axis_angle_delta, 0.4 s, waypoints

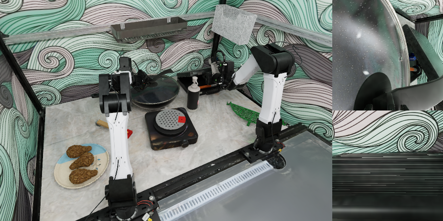R 496 -343 113, 95 -5 -32, -5 -100 0, 40. L 548 5 132, 38 -79 -49, -5 -54 84, 25. Camera -291 292 665, 70 -32 -64, -42 -91 -1

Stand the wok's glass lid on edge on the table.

right position: 5.8 -0.4 7.1; rotation: -0.04 -1.00 -0.07 7.8; gripper: 4.0
left position: 0.5 0.1 0.0; rotation: 0.45 -0.56 0.70 1.5; gripper: 2.4
